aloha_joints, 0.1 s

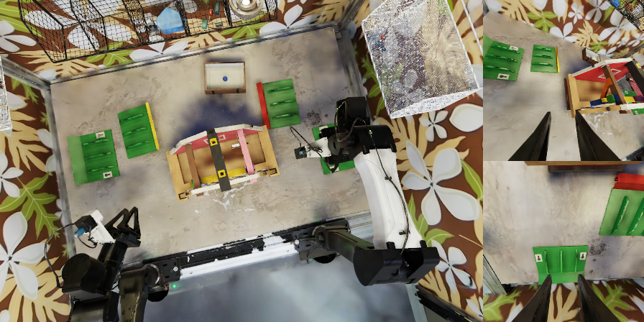R joints -10 91 74 -69 -1 -100, 292 -347 137, 6 0 -100, 100 1 6, 36. L joints -2 28 32 -37 14 -20, 227 253 196, 80 -27 -54, -4 -92 40, 36. Camera 248 -70 867, 8 -2 -100, -21 -98 0
[-0.041, 0.494, 0.553, -0.640, 0.241, -0.346, 0.38, -0.172, 1.585, 1.297, -1.202, -0.013, -1.740, 0.38]

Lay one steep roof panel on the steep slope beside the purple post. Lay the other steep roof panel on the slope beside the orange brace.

[-0.095, 0.553, 0.585, -0.620, 0.074, -0.457, 0.38, -0.215, 1.643, 1.208, -1.072, 0.183, -1.796, 0.37]
